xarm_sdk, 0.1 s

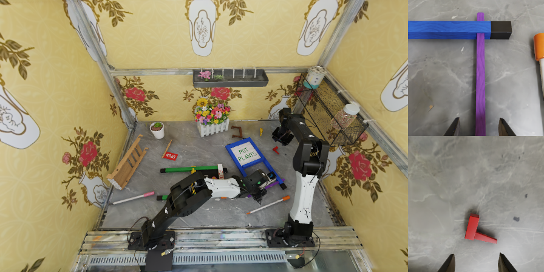R 487 -388 84, 17 -16 -97, -71 -71 -1, 41. L 221 -223 52, 30 -63 -72, -92 -38 -5, 38. Camera -140 64 889, 65 0 -76, -1 -100 -1
right.set_servo_cartesian([487.2, -387.7, 83.8, -179.5, -13.8, -45.2])
right.set_gripper_position(371)
left.set_servo_cartesian([220.5, -222.8, 52.1, -175.9, -44.1, -70.4])
left.set_gripper_position(340)

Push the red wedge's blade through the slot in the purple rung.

right.set_servo_cartesian([496.3, -392.0, 58.8, -179.7, -14.1, -57.5])
right.set_gripper_position(372)
left.set_servo_cartesian([222.4, -226.4, 49.6, -175.8, -44.3, -70.4])
left.set_gripper_position(345)
